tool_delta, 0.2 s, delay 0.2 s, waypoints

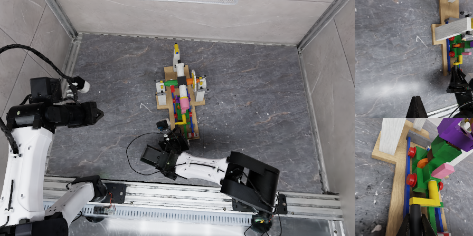R 11 780 230, 16 50 85, 89 -45 10, 15. L -251 631 242, 38 85 36, 91 -41 2, 0. Camera 829, 1 94 34, 100 -1 0

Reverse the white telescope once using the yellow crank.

R484503468503497501498 L500500500500499500500
